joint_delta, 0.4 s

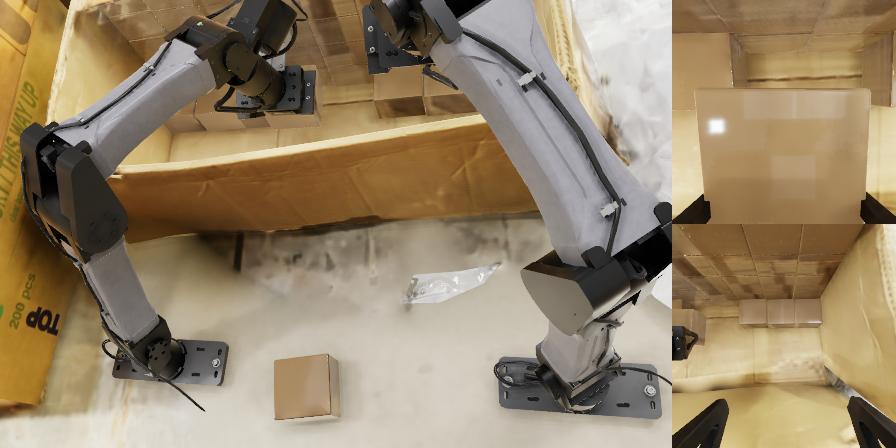R joints 36 96 126 -89 21 30, 317 -148 361, 58 0 -82, 1 -100 1, 91. L joints -29 113 100 -59 -8 -28, 405 116 138, 32 0 -95, 0 -100 0, 78. Camera -115 -204 853, 38 27 -88, 10 -96 -25

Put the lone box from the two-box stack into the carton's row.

R500500500500500500501 L521547452597503518486
